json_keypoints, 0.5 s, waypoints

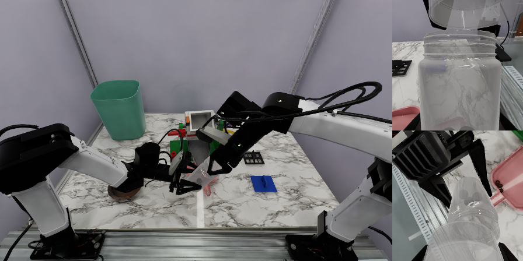R 151 -57 225, -1 50 -87, 82 -49 -29, 62. L 167 -7 136, -7 -98 -18, -100 7 1, 63. Camera -176 7 636, 77 -1 -64, 0 -100 1
{"right": {"points": [151.5, -116.7, 329.1, 117.0, -37.0, 236.6, 184.5, -77.2, 213.2]}, "left": {"points": [175.1, 110.5, 158.0, 125.9, -4.5, 136.6, 208.3, -10.0, 136.0]}}

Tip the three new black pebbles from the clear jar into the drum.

{"right": {"points": [153.5, -117.9, 331.2, 126.8, -41.6, 235.7, 185.4, -77.1, 217.3]}, "left": {"points": [174.4, 110.4, 157.7, 136.4, -5.1, 136.6, 194.1, -9.5, 136.1]}}
